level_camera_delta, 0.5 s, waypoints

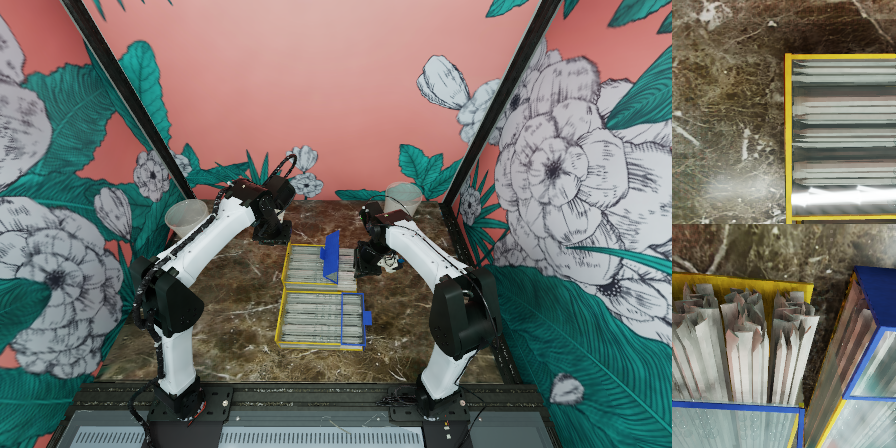R 69 676 372, -34 94 -1, 3 0 -100, 27. L -169 619 437, 2 98 21, 100 -1 -4, 36. Camera 799, 1 77 64, 100 -1 0

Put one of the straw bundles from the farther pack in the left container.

R508504494499507499499 L508502488490500502499
